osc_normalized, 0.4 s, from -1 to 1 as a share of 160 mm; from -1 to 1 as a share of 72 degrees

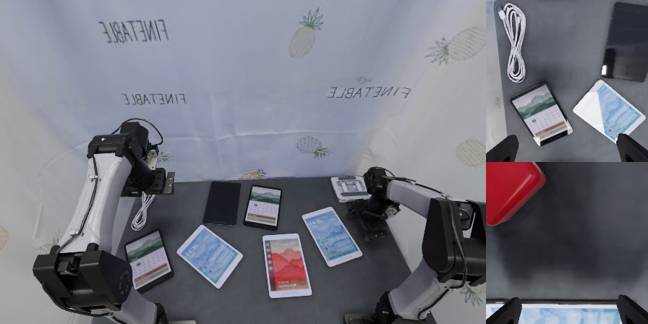R 292 -347 37, 2 1 -100, -97 -26 -2, 90. L 329 322 249, 23 1 -97, 1 -100 0, 92. Camera -76 54 812, 67 0 -74, -3 -100 -3

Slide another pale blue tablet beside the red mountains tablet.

[-0.020, 0.043, -0.028, 0.002, 0.000, 0.001, -0.99, 0.000, 0.000, 0.000, 0.000, 0.000, 0.000, -1.00]
